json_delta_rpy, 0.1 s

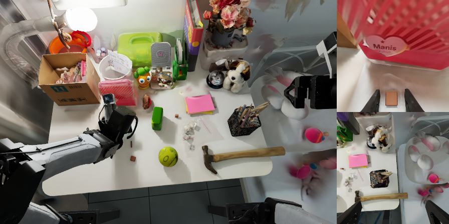R 281 -355 309, 49 0 -87, 0 -100 0, 95. L 356 163 17, 71 13 -69, 17 -98 -1, 36. Camera 55 -6 721, 41 -3 -91, -4 -100 2

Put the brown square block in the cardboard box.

{"left": {"position": {"x": -0.1, "y": -0.1, "z": 0.5}, "rotation": {"roll": 0.0, "pitch": -0.1, "yaw": -0.1}, "grip": 0.39}}
